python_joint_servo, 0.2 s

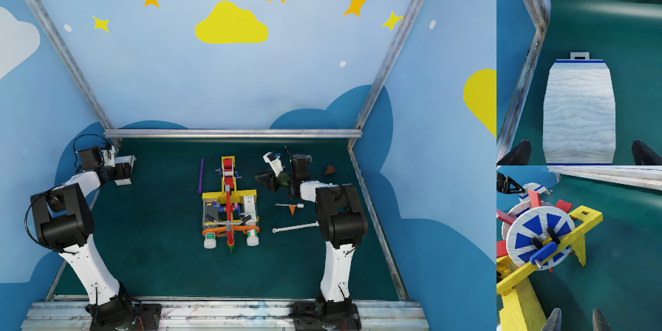R joints 9 117 67 15 -51 -11, 471 -116 89, 41 83 -37, 80 -53 -28, 26. L joints 21 119 81 -7 11 9, 522 476 75, 71 9 -70, 13 -99 0, 84. Camera -99 -61 871, 63 -1 -78, -1 -100 0
right.servo_j([0.151, 2.034, 1.164, 0.267, -0.886, -0.199])
right.gripper.move(0.026)
left.servo_j([0.365, 2.076, 1.418, -0.126, 0.185, 0.153])
left.gripper.move(0.084)

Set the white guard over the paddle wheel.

left.servo_j([0.362, 2.097, 1.459, -0.116, 0.196, 0.162])
